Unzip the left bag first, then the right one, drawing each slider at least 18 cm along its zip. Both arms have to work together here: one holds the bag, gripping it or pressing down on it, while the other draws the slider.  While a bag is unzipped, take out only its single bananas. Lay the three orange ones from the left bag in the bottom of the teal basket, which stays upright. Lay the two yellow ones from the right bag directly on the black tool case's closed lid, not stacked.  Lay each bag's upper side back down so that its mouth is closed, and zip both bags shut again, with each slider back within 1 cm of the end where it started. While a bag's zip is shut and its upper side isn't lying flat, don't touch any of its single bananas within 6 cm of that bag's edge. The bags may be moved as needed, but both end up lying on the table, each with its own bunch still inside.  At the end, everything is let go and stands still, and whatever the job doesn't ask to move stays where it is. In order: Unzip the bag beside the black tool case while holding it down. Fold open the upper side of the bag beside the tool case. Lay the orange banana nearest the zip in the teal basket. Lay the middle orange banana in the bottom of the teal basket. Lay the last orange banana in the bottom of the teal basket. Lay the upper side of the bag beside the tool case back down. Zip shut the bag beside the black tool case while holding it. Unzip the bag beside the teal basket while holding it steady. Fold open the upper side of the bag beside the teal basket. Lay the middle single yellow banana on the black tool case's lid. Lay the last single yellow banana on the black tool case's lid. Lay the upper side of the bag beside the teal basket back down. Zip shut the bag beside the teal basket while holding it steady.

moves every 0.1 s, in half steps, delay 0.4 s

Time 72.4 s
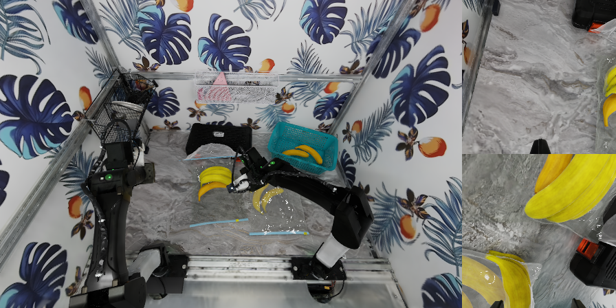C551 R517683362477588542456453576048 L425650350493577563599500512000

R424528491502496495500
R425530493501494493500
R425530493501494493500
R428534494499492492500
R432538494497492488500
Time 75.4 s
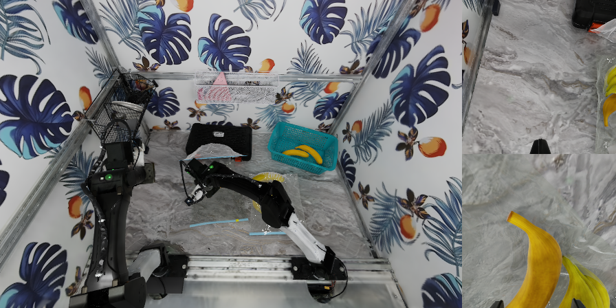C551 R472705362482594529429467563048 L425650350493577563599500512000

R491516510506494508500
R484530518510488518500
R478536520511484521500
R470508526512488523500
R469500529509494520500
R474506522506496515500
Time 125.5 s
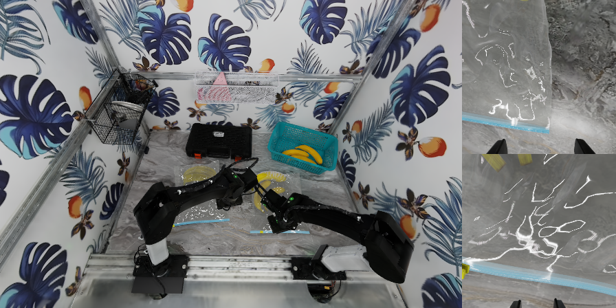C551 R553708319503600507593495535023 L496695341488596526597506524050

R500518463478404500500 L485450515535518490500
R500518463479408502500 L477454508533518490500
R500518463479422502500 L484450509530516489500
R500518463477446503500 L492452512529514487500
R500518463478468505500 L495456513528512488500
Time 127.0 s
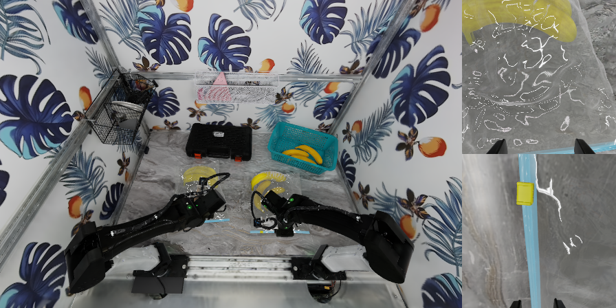C551 R554710317504600505501495600023 L474689338498579561600506495050

L513466510510500487500
L512476508507500491500
L511482506504500494500
L509486505
L505490502
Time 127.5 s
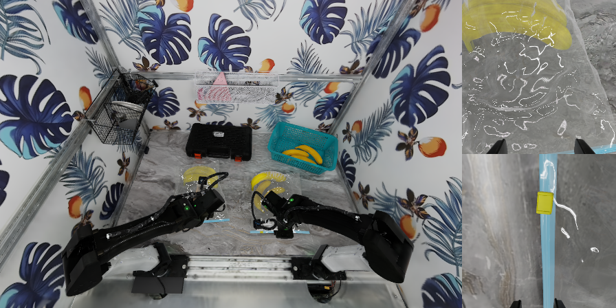C551 R553711315500600499502501600023 L474687339500577564600504495050

hold
hold
hold
R508504508
R514506512
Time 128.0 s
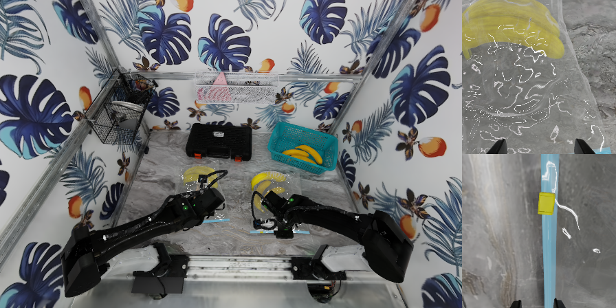C551 R553711315500600499502501600023 L476684340503575566600501495050

R514506512
R509514507
R504518505
R502522504
R501522506
R499518507
R499514507
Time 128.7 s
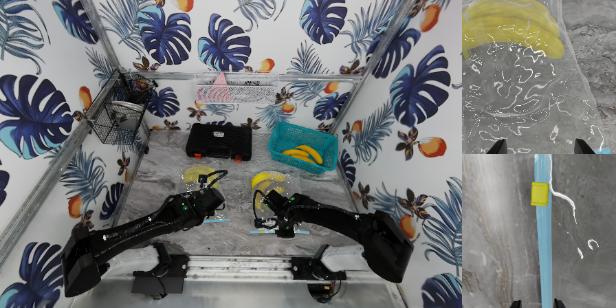C551 R554711316501600498503502600023 L476684340503575566600501494050

R499514507
R499512507
R501510506
R501506506
R501504506
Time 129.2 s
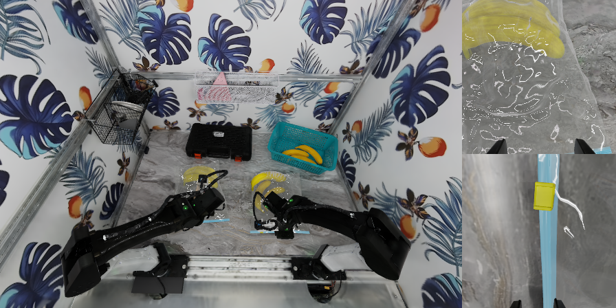C551 R555714315501600498502502600023 L476684340503575566600501494050

R501504506
R502504504
R502504504
R502504504502500499477
R503504501500500500477
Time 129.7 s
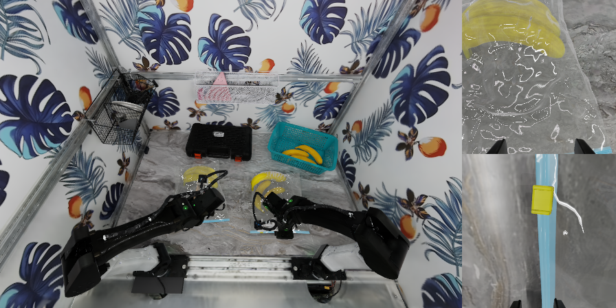C551 R554715316501600498502502600023 L476684340503575566600501494050

R503502497500500500492
R504502494
R504502494
R502502495
R503502497
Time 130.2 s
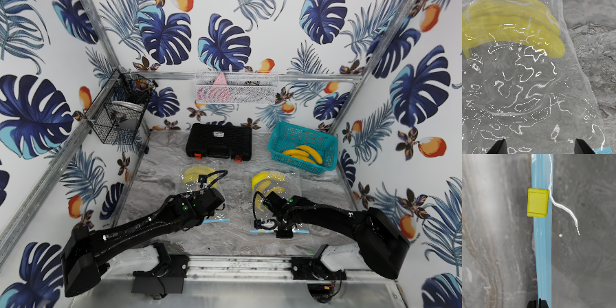C551 R554715317500600500502500600003 L476684340503575566600501494050

R503502497
R503502497
R503500497
R503500497
R503500497
R503500497
R503500497
R503500497
R503500497
R503500497
R503500497
R503500497
R502480499490500498499
R501458502484500498499
R487444501480492498499
R471438499478484499499
R457442497480476498499
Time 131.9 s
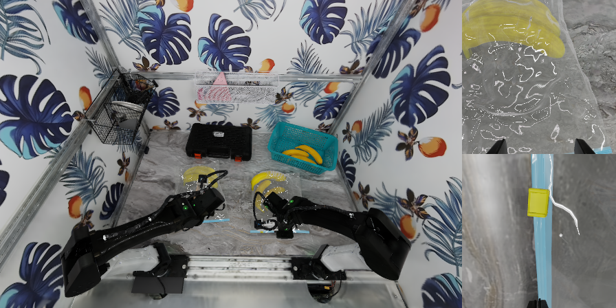C551 R554715317500600500502500600002 L476684340503575566600501494050

R449446491478468500499
R447448488479466502498
R449448487479466502498
R463452490482474503498
R475456491482482503498
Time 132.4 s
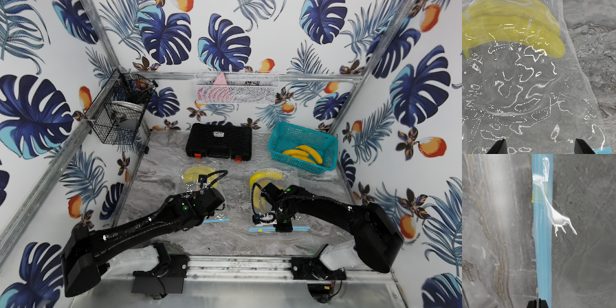C551 R552707318503600491499509600003 L476684340503575566600501494050

R484460494483488501499
R488460497483490501498
R488470497487492501514
R491478495490492502511
R491484495493494503508
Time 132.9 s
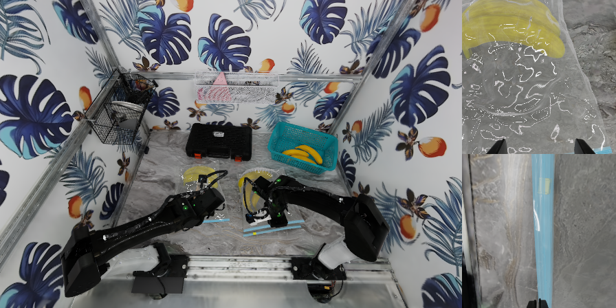C551 R545700318505598482486519597003 L476684340503575566600501494050

R486486504499496507500
R482486508501496508500
R482486510501496508500
R482470514515498511500
R486458517529498512500
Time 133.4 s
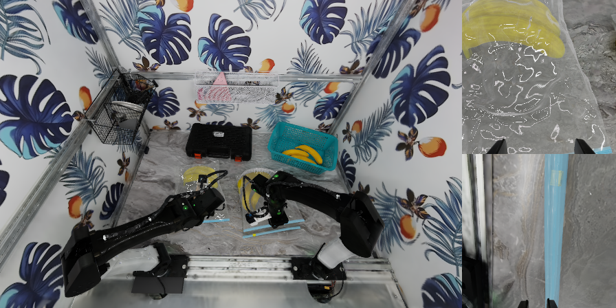C551 R546697317509596475484526595014 L476684340503575566600501494050

R491458510544500512540
R495460509555500511540
R499474507559502510534
R501486513560506509512
R498496520563508510533
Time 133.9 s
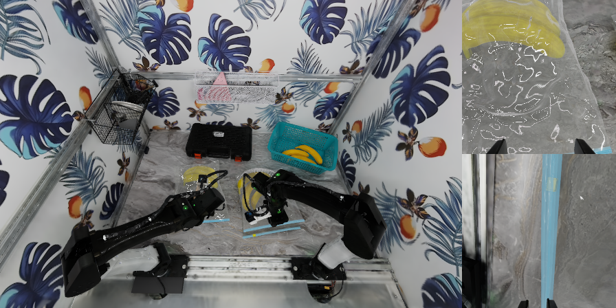C551 R544694317504598479482521596022 L476684340503575566600501494050

R494500527565510514527
R490508533565512516515
R486514539568512517500
R482518549570512520500
R477518558568512523500
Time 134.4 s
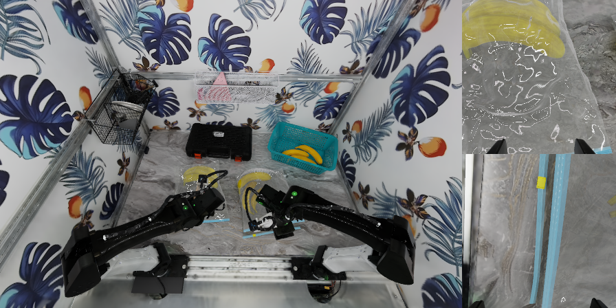C551 R545689314499600509476491597082 L476684340503575566600501494050

R470516578567514526500
R462512590566512528500
R461484586553510527500
R459456578541508524500
R462420573531506522500
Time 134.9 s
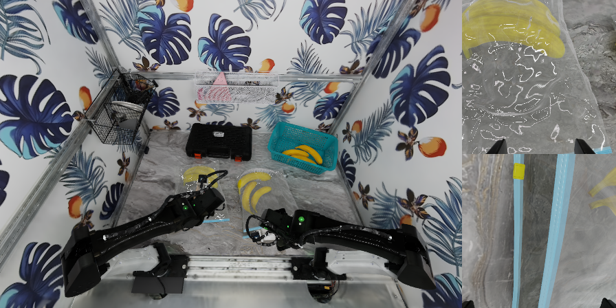C551 R547697316497592539475461589089 L476684340503575566600501494050

R467400566527504517500
R469388561526504515500
R480388554524504509500
R489394555520504507500
R492396558519504505500
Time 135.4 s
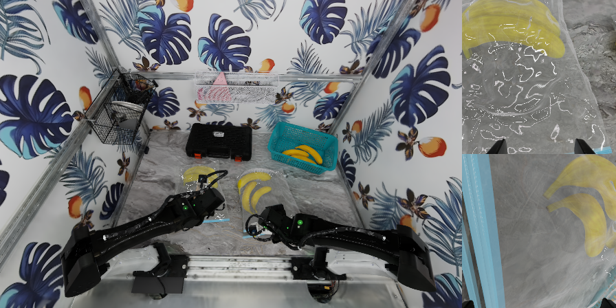C551 R544696326491582556480444580089 L476684340503575566600501494050

R492402562517504504500
R487408562512502503500
R485412567508502503500
R481416569503500503500
R480420571502498504500
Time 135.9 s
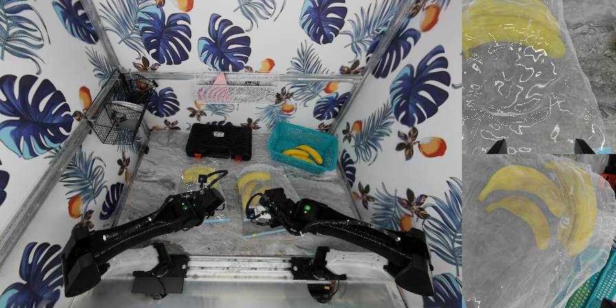C551 R540677335488577562484437576089 L476684340503575566600501495050

R480426571499498503500
R479430572
R479434574499498503500
R482446564
R484456555
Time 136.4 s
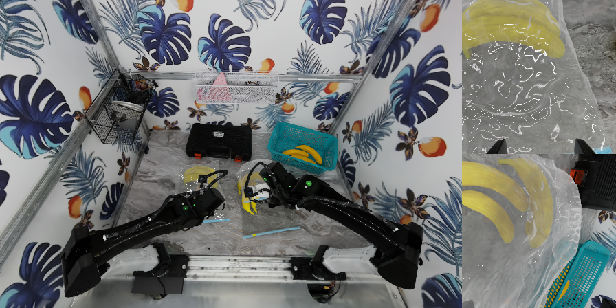C551 R538663348490578562484438577089 L476684340503575566600501495050

R488466542
R489472531506500504500
R490472533507500506500
R491474530509502505500
R490472533509502505500
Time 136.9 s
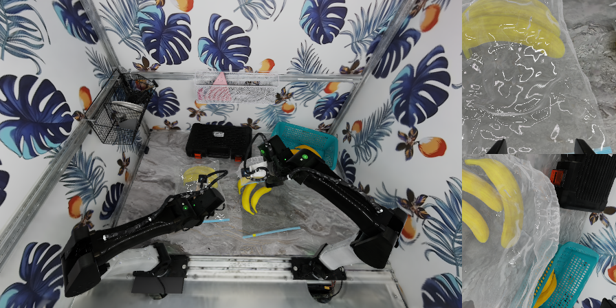C551 R536654360490581558483441579089 L476684340503575566600501495050

R490472533509502505500
R490472533509502507500
R491472534509504507500
R491476530509504507500
R491478525511504506500
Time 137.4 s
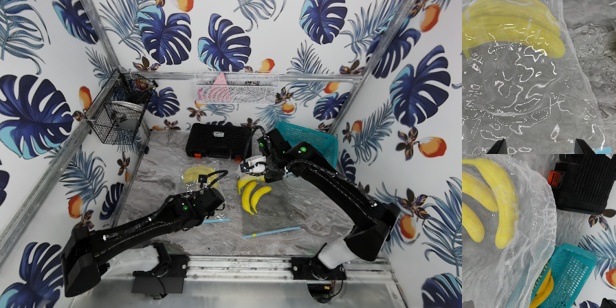C551 R535652363490582556482443580089 L476684340503575566600501495050

R493482520511504506500
R494480518511504506500
R494480518511504506500
R494480518511504506500
R494480518511504506500
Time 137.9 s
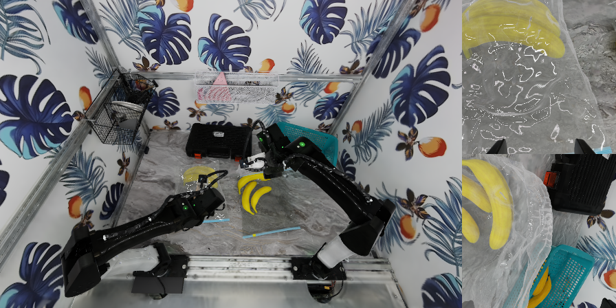C551 R534651366490582556482443580089 L476684340503575566600501495050

R494482516509502507500
R495484513509502505500
R499488509505502502500
R500492504
R503496501
hold
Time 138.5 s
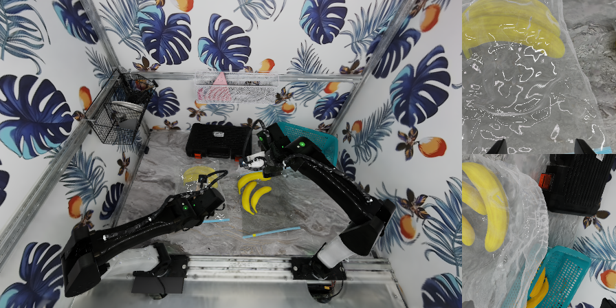C551 R533650367489581558483441579090 L476684340503575566600501495050

R502504499
R502504499
R501504497
R501504497
R501504497
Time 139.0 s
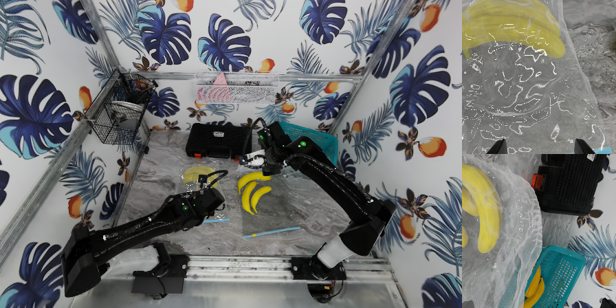C551 R533648368488579560484439578090 L476684340503575566600501495050

R501504497
R501504497
R501504497
R504490479507500501500 L529508501503504497500
R509476459514500503500 L555516502505506496500
R514460442521502504500 L577526502505508496500
R510440433529500507500 L581528507506504493500
R523446453521514519500 L580524509508502492500
R539468475509530527500 L581524511509500490500
R557490491499540533500 L582524513508500492500
R571506494493544535500 L580526514508500492500
